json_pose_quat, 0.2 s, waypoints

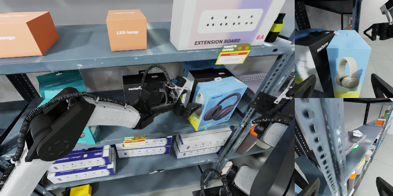R 217 -577 202, 63 -75 -18, -77 -64 0, 94. L 315 -284 177, 20 -98 -4, -98 -20 1, 94. Camera -81 -36 547, 75 -13 -65, -17 -99 0
{"right": {"position": [0.217, -0.577, 0.202], "rotation": [0.269, 0.697, -0.325, 0.580], "gripper": 0.094}, "left": {"position": [0.315, -0.284, 0.177], "rotation": [0.440, 0.560, -0.454, 0.536], "gripper": 0.094}}

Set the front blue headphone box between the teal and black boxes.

{"right": {"rotation": [0.268, 0.698, -0.324, 0.580]}, "left": {"position": [0.310, -0.289, 0.158], "rotation": [0.437, 0.565, -0.466, 0.523]}}
